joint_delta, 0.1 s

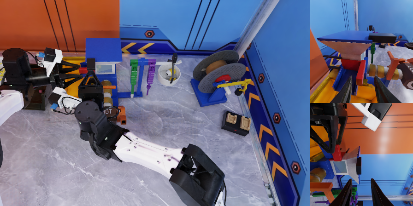R joints 54 119 86 33 52 -88, 439 76 258, 100 4 0, 0 -2 100, 36. L joints -1 126 87 25 74 13, 516 132 185, 24 -97 -8, -97 -24 0, 42. Camera 6 2 847, 50 -16 -85, -9 -99 14

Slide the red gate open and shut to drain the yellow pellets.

R500500500500500500499 L492504508495475501501
